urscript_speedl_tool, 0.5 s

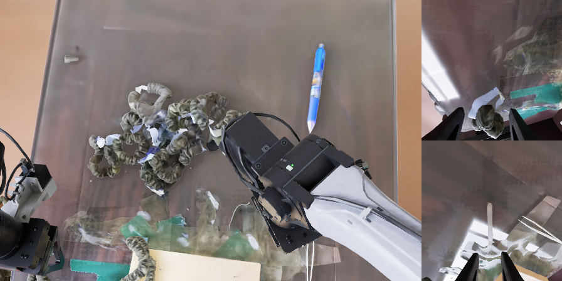R 74 790 116, 1 100 -1, 45 -2 -90, 27. L -275 815 61, 23 95 -22, 96 -26 -12, 55. Camera 840, -3 96 28, 100 4 0

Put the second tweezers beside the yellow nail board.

speedl(in_tool([0.000, 0.000, 0.000, 0.00, 0.00, 0.00]), a=5) # right
rq_move(181) # right
speedl(in_tool([0.018, 0.010, -0.129, 0.00, 0.00, -0.07]), a=5) # left
rq_move(103) # left
